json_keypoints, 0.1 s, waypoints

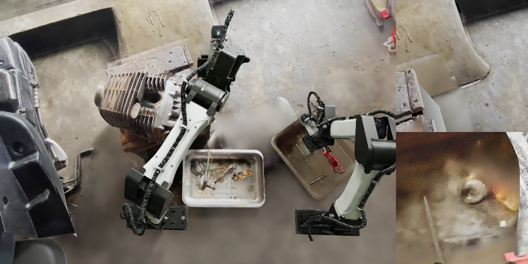R 304 -317 -274, 0 -10 -100, 42 -90 9, 43. L 467 107 142, 78 2 -63, 2 -100 0, 36. Camera 75 132 880, 22 3 -97, 3 -100 -2
{"right": {"points": [303.6, -305.5, -154.7, 290.6, -288.6, -276.9, 317.4, -345.5, -271.3]}, "left": {"points": [373.6, 104.8, 217.5, 467.9, 78.8, 142.5, 466.7, 134.7, 142.4]}}

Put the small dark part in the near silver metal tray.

{"right": {"points": [394.7, -334.9, -138.0, 393.9, -303.9, -260.1, 393.5, -380.4, -255.4]}, "left": {"points": [373.3, 105.0, 217.0, 467.9, 78.8, 142.6, 466.7, 134.7, 142.4]}}
